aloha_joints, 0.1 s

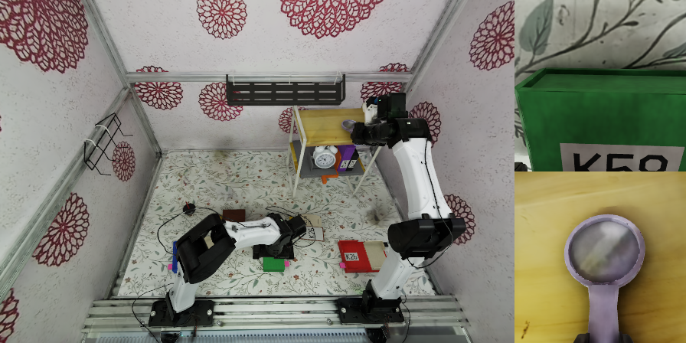R joints 0 106 126 -65 -5 7, 471 -289 354, 71 7 -70, -3 -99 -13, 21. L joints -60 113 74 -52 -2 -60, 182 4 24, 5 3 -100, -1 -100 -3, 92. Camera -122 64 880, 64 -1 -77, -2 -100 0
[-1.051, 1.971, 1.299, -0.908, -0.043, -1.050, 0.99, -0.004, 1.842, 2.191, -1.143, -0.091, 0.121, 0.23]

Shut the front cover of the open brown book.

[-1.073, 1.905, 1.417, -1.047, -0.132, -0.966, 0.94, 0.002, 1.891, 2.264, -1.070, -0.011, 0.152, 0.09]
